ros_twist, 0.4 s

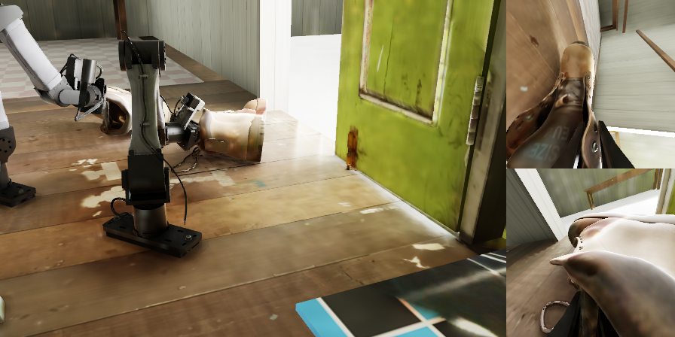R 468 -55 67, 93 -34 -16, -37 -89 -28, 19. L 408 267 153, 86 46 -20, 24 -3 97, 20. Camera -659 -795 493, 82 42 -38, 46 -89 0

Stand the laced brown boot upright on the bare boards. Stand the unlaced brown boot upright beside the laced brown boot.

right_twist: {linear: {x: 0.000, y: -0.001, z: 0.003}, angular: {x: 0.03, y: 0.00, z: 0.00}}
right_gripper: {position: 0.000}
left_twist: {linear: {x: 0.006, y: 0.001, z: 0.008}, angular: {x: 0.01, y: 0.03, z: 0.01}}
left_gripper: {position: 0.000}
